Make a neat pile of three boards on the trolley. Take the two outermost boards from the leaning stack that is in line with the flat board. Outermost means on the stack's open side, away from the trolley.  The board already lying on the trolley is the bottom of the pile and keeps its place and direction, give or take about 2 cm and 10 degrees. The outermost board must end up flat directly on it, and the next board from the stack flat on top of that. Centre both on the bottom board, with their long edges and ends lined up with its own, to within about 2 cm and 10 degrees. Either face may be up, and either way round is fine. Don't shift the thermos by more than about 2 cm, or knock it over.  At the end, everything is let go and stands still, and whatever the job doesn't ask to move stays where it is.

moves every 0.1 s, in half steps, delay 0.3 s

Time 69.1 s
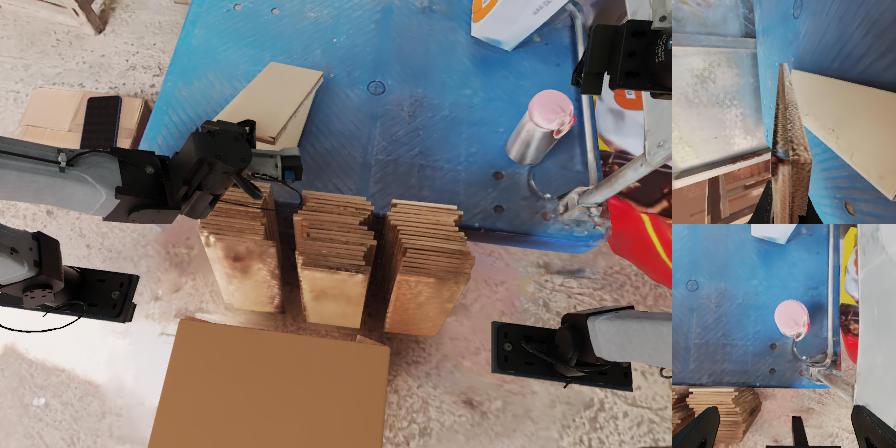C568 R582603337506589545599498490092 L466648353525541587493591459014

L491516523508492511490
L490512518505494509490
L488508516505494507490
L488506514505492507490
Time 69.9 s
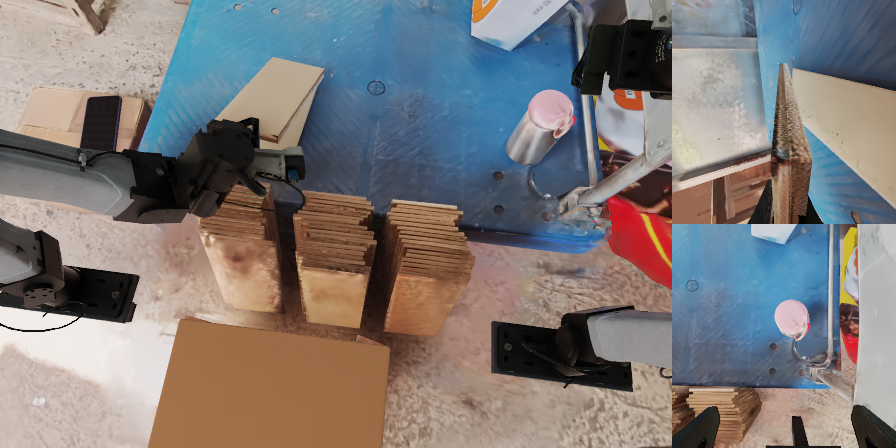C568 R582603337506589545599498490092 L466650355524540589490592462014

L499498504
L502496502
L504496501
L504496501
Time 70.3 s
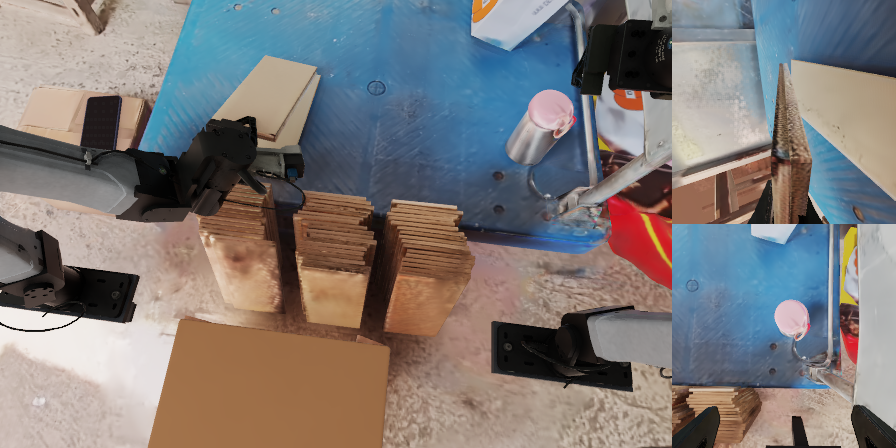C568 R582603337506589545599498490092 L464651356520539590488592462014

L504496501
L504496501
L504496501
L504496501
L504496501
L504496501
L504496501
L504496501
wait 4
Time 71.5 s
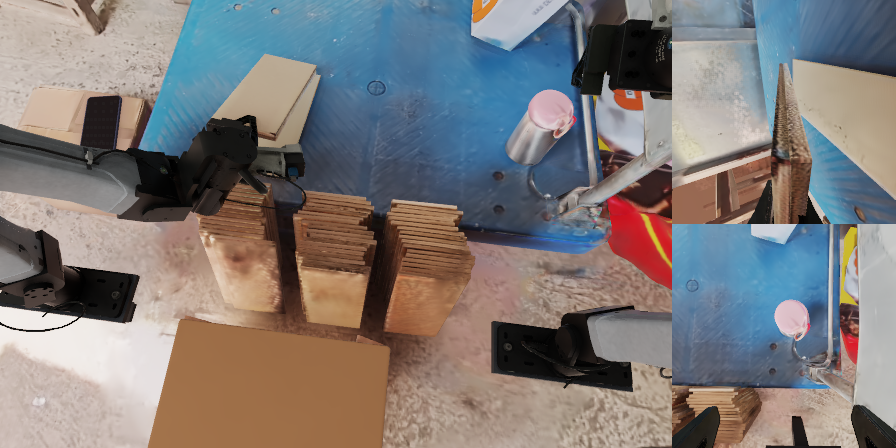C568 R582603337506589545599498490092 L465651357520539590489592463014

L503512495502500500490
L507522491504500497490
L506534485506500499490
L499542482507500503490
L491548477501500508490
L481554479494500513490
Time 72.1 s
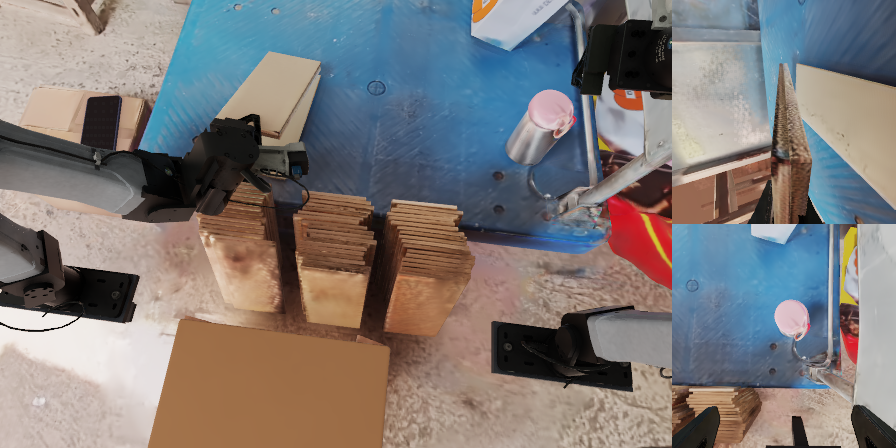C568 R582603337506589545599498490092 L467651358522535591494594465014

L479548481488500514490
L479544481481500511490
L485542482477500507508
L489544481471502506500
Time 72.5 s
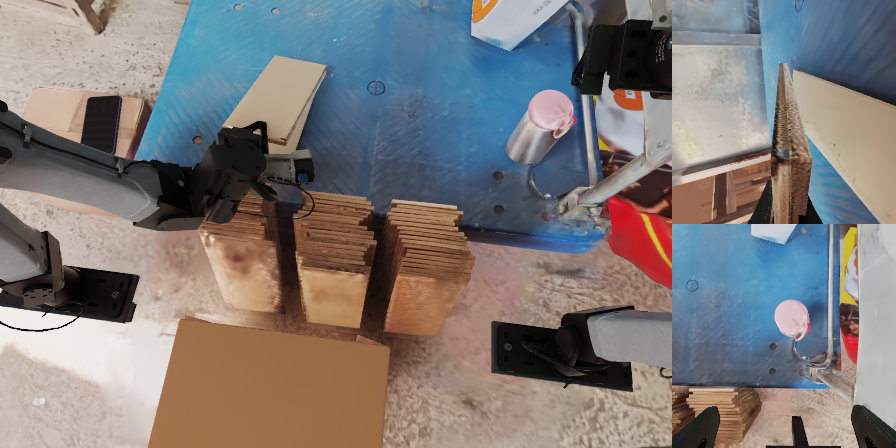C568 R582603337506589545599498490092 L468656356521536591491593465014

L486554476465504507514
L490554475460506506500
L494544475460504502511
L505522479463502495500
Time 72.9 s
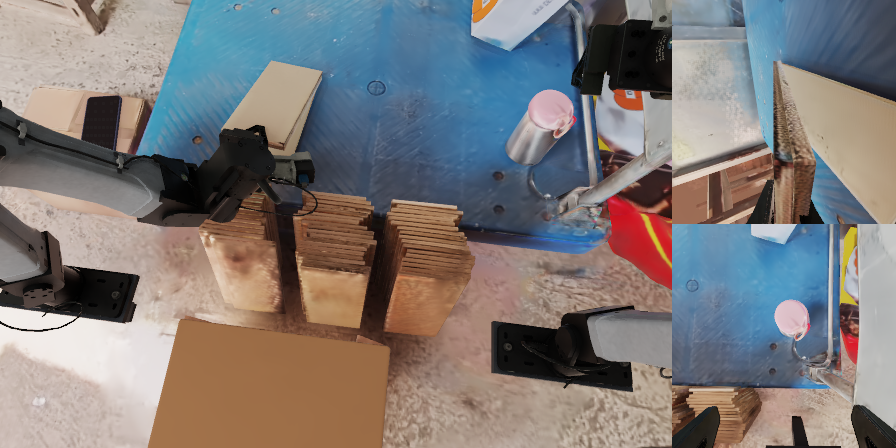C568 R582603337506589545599498490092 L467660355517546587486589456020

L507514477461502496513
L505510477459500498512
L505512481455500496511
L508514485451500497506
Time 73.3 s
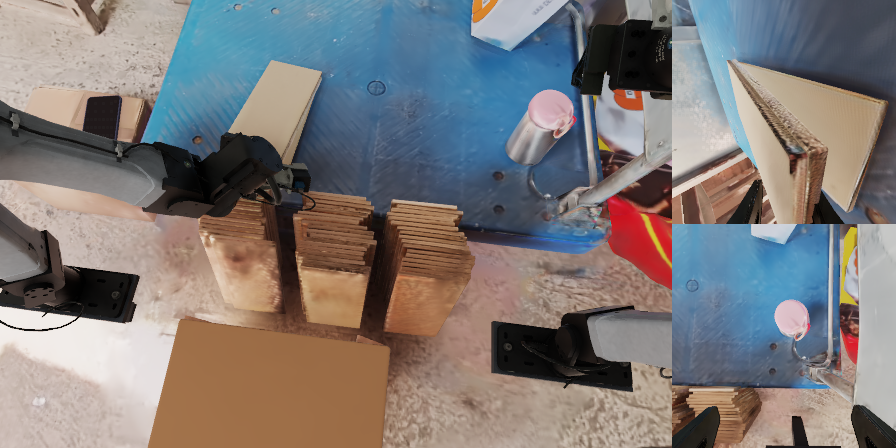C568 R582603337506589545599498490092 L465666353513563576479577440037

L508522485447500499507
L507532481444500502505
L507538477444502504500
L504538473446502504500
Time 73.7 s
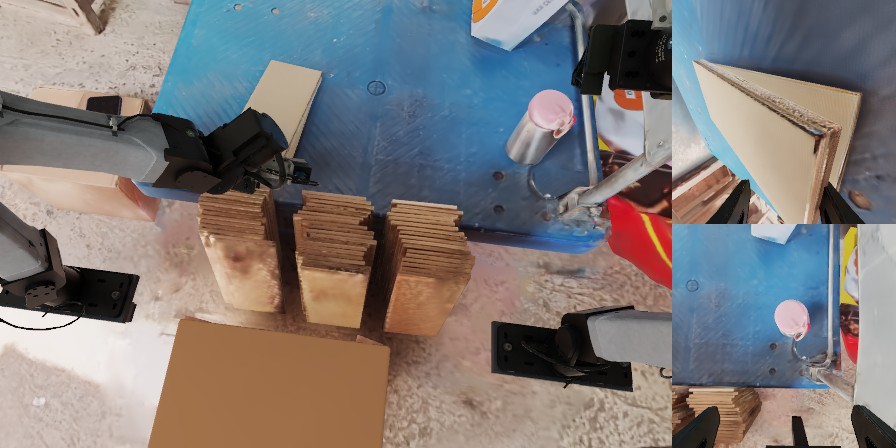C568 R582603337506589545599498490092 L464666353509578561479562424050

L506516471460502502500
L501502464472502500500
L493466452480504501500
L486434447484502500500
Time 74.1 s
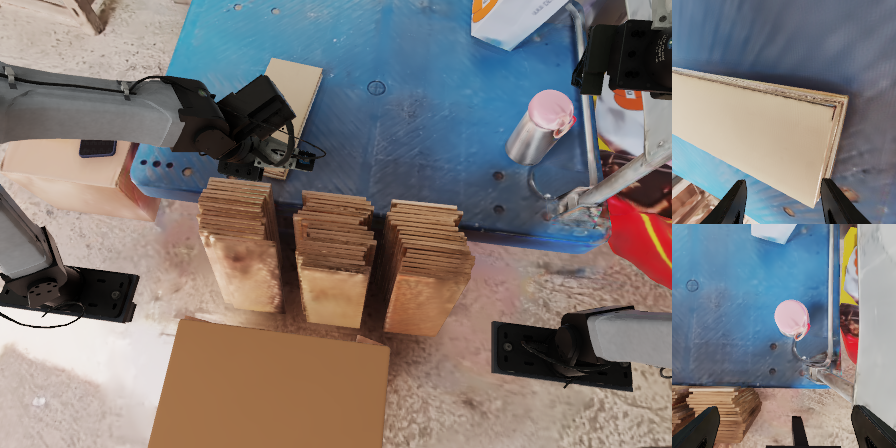C568 R582603337506589545599498490092 L465668353506590543478543412052

L483400454491500495500
L488378457496500488500
L483386464496502488500
L475402469495502491500
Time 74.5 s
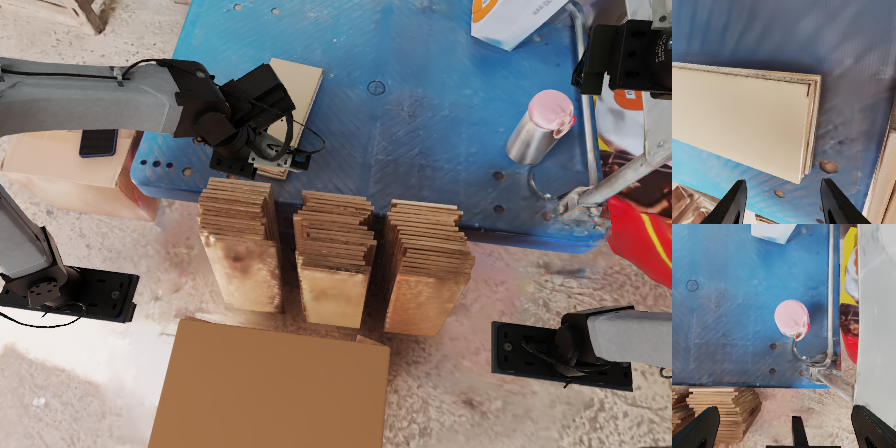C568 R582603337506589545599498490092 L461660349501593536476535409052

L478430473493502495500
L482450474493502495500
L491476477493502497500
L491490477492502499500
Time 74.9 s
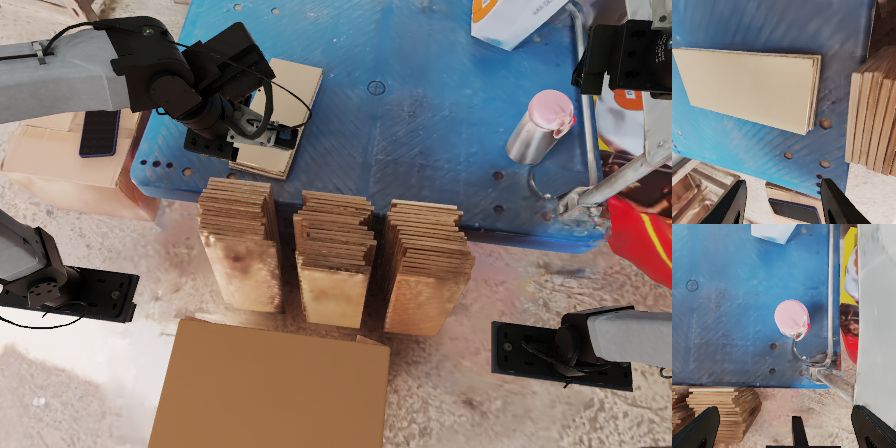C568 R582603337506589545599498490092 L459643346504593538478538410052

L491496479492502499500
L493498479492502499500
L493500479492502499500
L493500479492502499500
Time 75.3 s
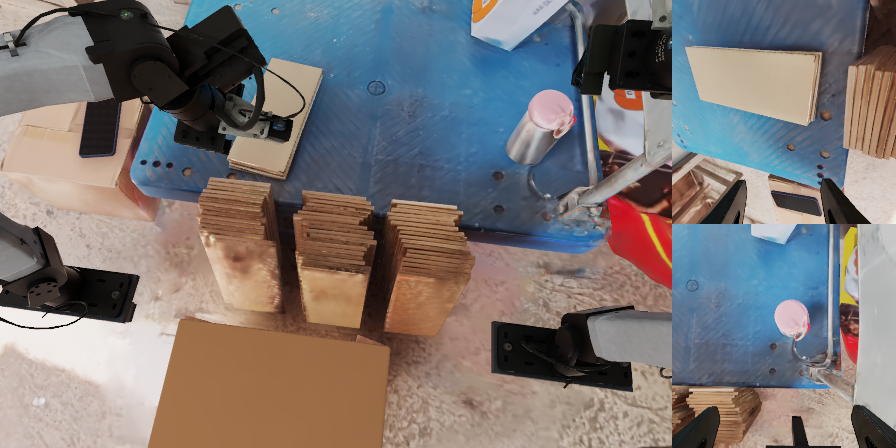C568 R582603337506589545599498490092 L458639346505592538478538410052

L495498482493502497500
L496498488
L495502491
L495506495
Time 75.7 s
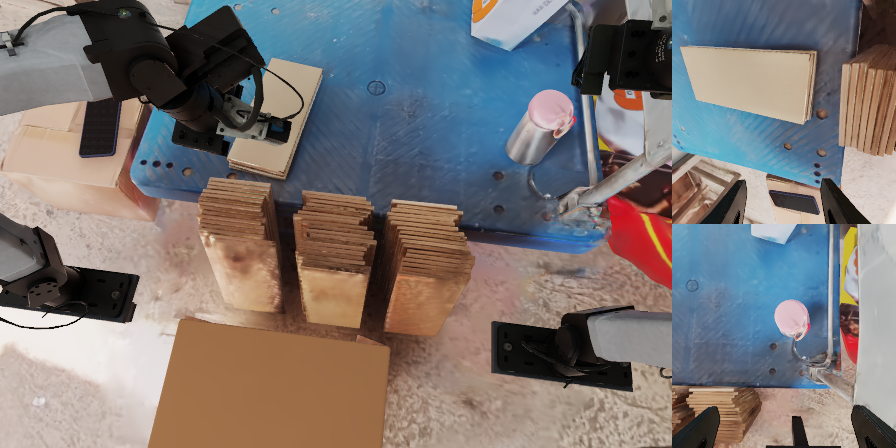C568 R582603337506589545599498490092 L458639345505593536478536409052

L495508497
L496508499
L496508499
L496508499
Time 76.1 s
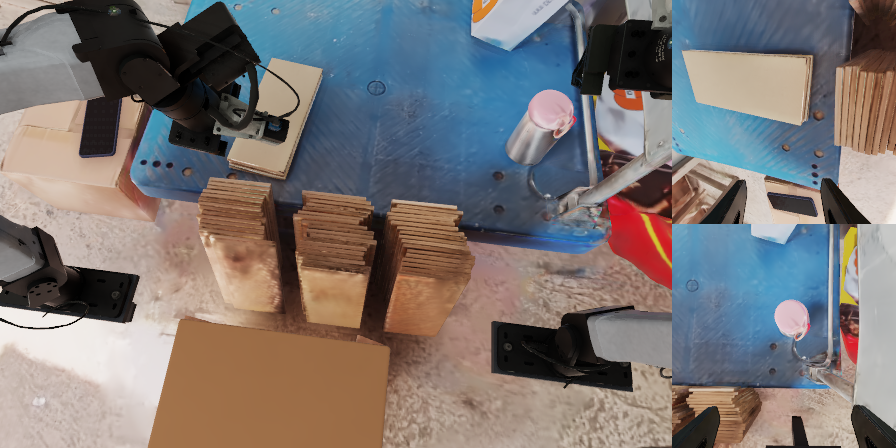C568 R582603337506589545599498490092 L458638344507593535478535409052

L496508499
L498504500
hold
hold
hold
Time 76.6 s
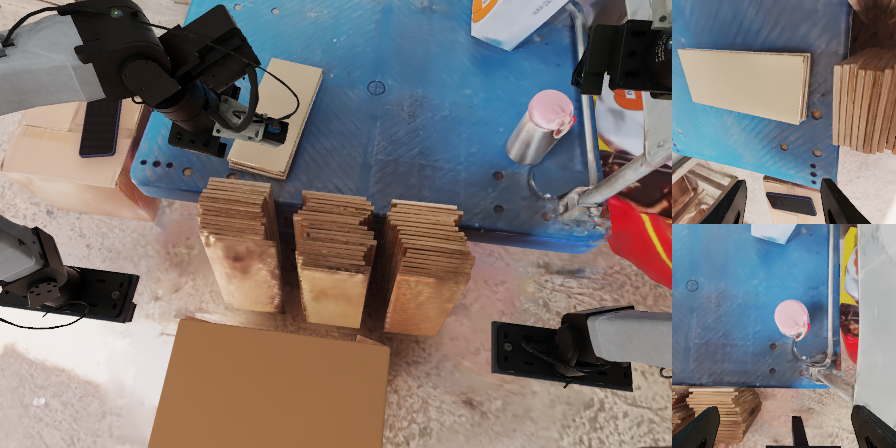C568 R582603337506589545599498490092 L457639343506594534477535409052

hold
hold
hold
hold
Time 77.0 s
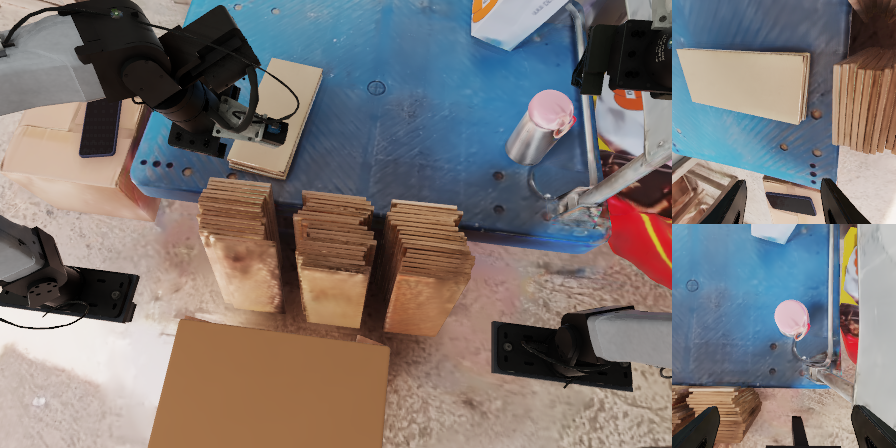C568 R582603337506589545599498490092 L457639343506594534477535409052

hold
hold
hold
hold
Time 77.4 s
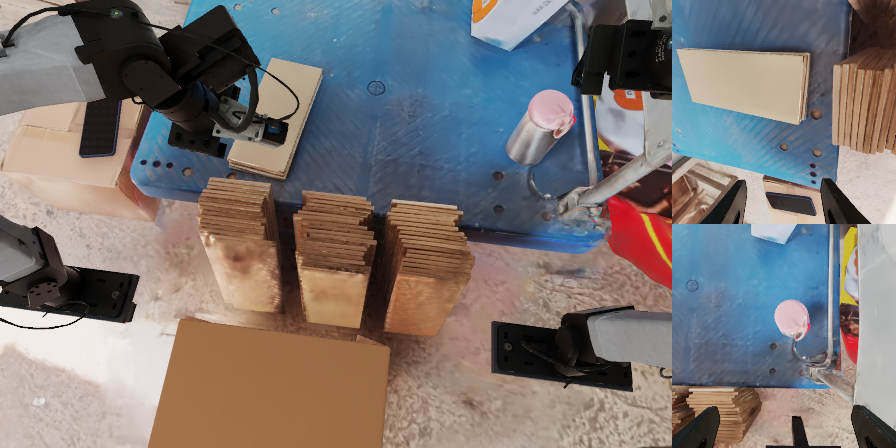C568 R582603337506589545599498490092 L457639343506594534477535409052

hold
hold
hold
hold
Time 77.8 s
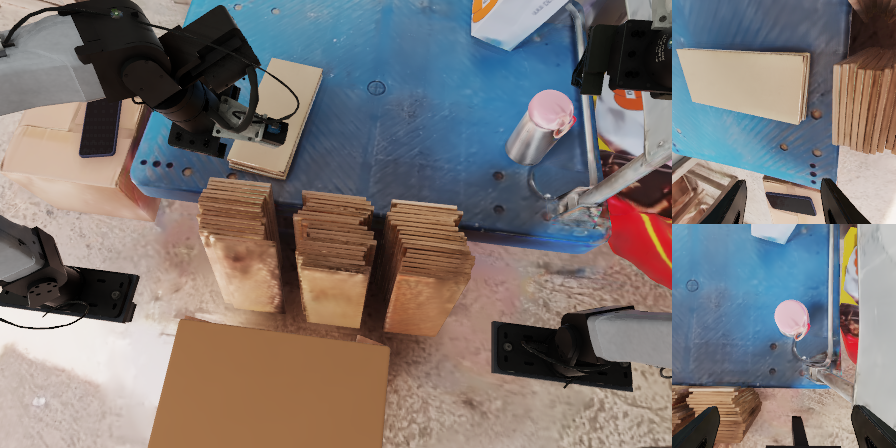C568 R582603337506589545599498490092 L457639343506594534477535409052

done
